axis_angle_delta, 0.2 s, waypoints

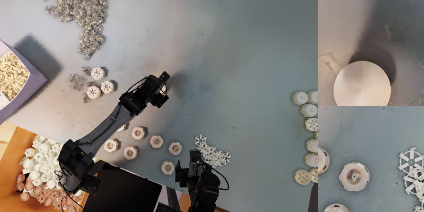R 291 -177 173, 48 22 -85, 40 -92 -1, 83. L 535 51 64, 50 -22 -84, -39 -92 1, 91. Camera 383 -11 897, 9 4 -99, 36 -93 0

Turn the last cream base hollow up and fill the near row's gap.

right position: 0.0 0.0 0.0; rotation: -0.42 0.15 -0.90 0.1; gripper: 8.3
left position: 2.4 -0.2 -5.1; rotation: 0.18 0.95 -0.25 1.3; gripper: 9.2
